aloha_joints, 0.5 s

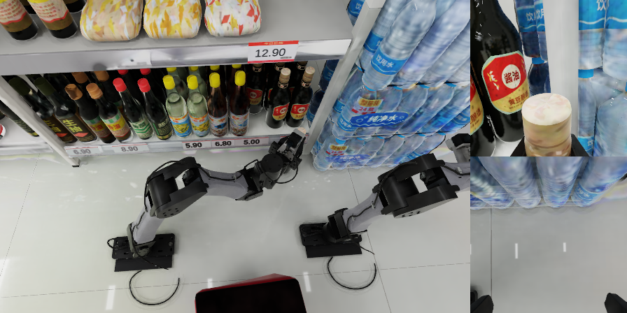R joints -85 92 93 -88 -27 -84, 103 -591 88, 46 1 -89, -1 -100 -2, 92. L joints -71 120 71 51 -31 4, 265 -209 76, 75 -66 2, -65 -75 -8, 29. Camera -168 22 787, 47 -3 -88, -7 -100 0
[-1.244, 2.088, 1.232, 0.887, -0.536, 0.078, 0.31, -1.489, 1.613, 1.616, -1.527, -0.466, -1.463, 1.00]

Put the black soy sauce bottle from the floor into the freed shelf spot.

[-1.245, 2.049, 1.243, 0.982, -0.538, 0.087, 0.00, -1.489, 1.613, 1.616, -1.527, -0.466, -1.463, 1.00]
